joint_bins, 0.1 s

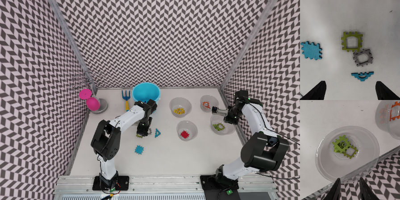R joints -18 92 79 -64 0 -83, 323 -404 154, 21 -7 -97, 89 -40 22, 31. L joints -34 105 83 -67 -1 -110, 286 114 96, 0 0 -100, 97 -25 0, 79. Camera -103 74 892, 63 1 -78, 0 -100 -1

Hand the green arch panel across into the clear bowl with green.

129 124 124 135 127 127 90 129 128 126 131 129 130 219
